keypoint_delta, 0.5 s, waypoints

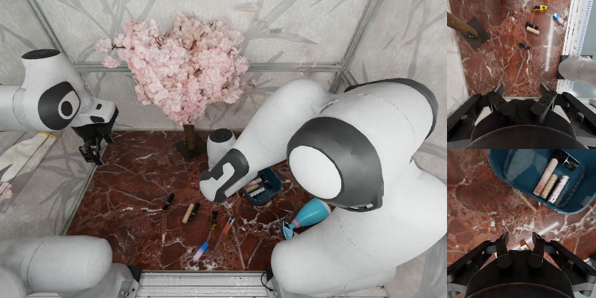R -12 785 438, 0 100 -1, 82 0 -57, 55. L -389 544 449, -2 100 1, 2 1 -100, 85. Camera 872, -1 76 65, 100 1 0

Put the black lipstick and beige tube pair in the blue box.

R371534443496500482505500519
